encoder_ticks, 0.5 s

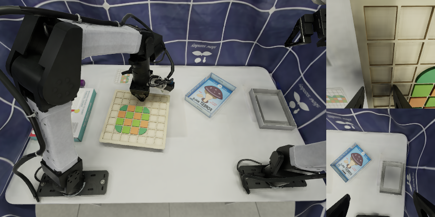R joints -13 78 99 -84 -7 -12, 280 -350 304, 46 3 -89, 3 -100 -1, 92. L joints -34 113 84 -61 -1 64, 306 107 56, 2 2 -100, -99 15 -2, 39. Camera -105 57 571, 56 -4 -83, -4 -100 3
1905,2938,3171,1090,1973,1909,92,1656,3333,3004,1350,2032,2778,39

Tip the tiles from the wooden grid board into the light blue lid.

1905,2938,3171,1090,1973,1909,92,1547,3261,3146,1343,1986,2886,0
